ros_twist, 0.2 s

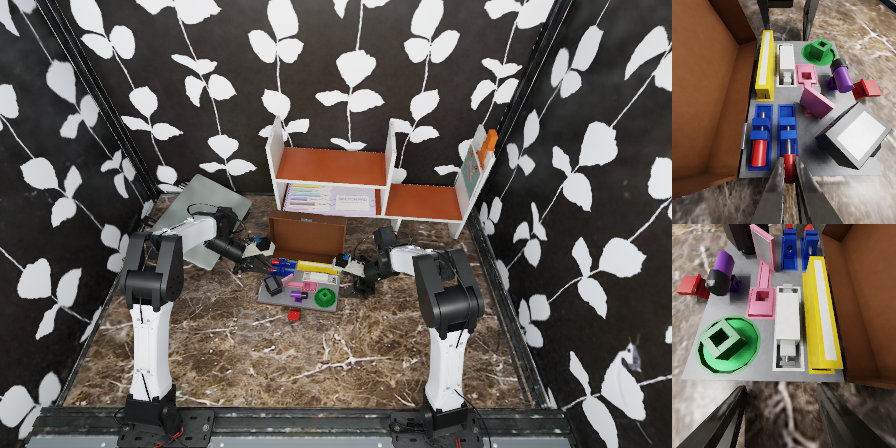R 370 -102 16, 7 72 -70, 100 -10 0, 70. L 408 128 33, -11 -76 -64, -99 13 2, 12. Camera -131 -64 882, 65 -1 -76, 0 -100 2

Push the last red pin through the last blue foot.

right_twist: {linear: {x: 0.000, y: 0.000, z: 0.000}, angular: {x: 0.00, y: 0.00, z: 0.00}}
right_gripper: {position: 0.070}
left_twist: {linear: {x: 0.004, y: -0.026, z: 0.000}, angular: {x: -0.01, y: -0.02, z: -0.05}}
left_gripper: {position: 0.000}
